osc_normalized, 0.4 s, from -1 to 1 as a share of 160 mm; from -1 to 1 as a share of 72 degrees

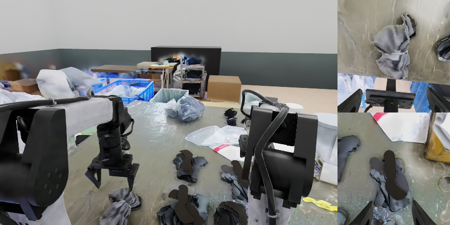R 493 -227 151, 52 8 -85, 19 -98 2, 51. L 243 179 145, 0 0 -100, 14 -99 0, 92. Camera -170 -83 560, 90 22 -37, 23 -97 0

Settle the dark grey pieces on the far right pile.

[-0.087, -0.023, 0.021, 0.006, 0.012, -0.004, -0.13, 0.000, 0.000, 0.000, 0.000, 0.000, 0.000, -1.00]
